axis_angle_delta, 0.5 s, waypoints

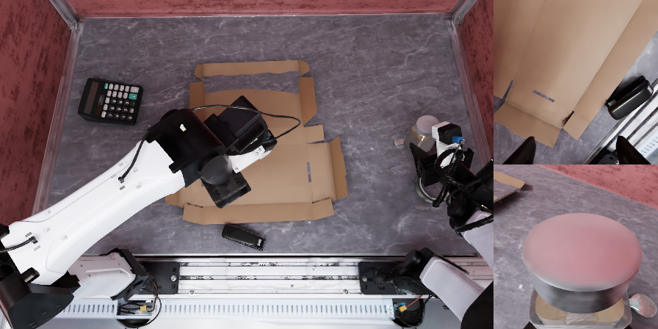R 295 -363 91, 87 21 -45, 32 -93 19, 47. L 192 91 176, 10 -8 -99, -86 -52 -4, 71. Camera 19 38 786, 31 1 -95, 0 -100 -2

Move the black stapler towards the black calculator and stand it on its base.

right position: -8.1 -4.3 0.2; rotation: 0.92 -0.37 -0.11 12.8; gripper: 0.2
left position: -6.1 -2.0 -5.1; rotation: 0.20 0.04 -0.98 35.6; gripper: 7.0
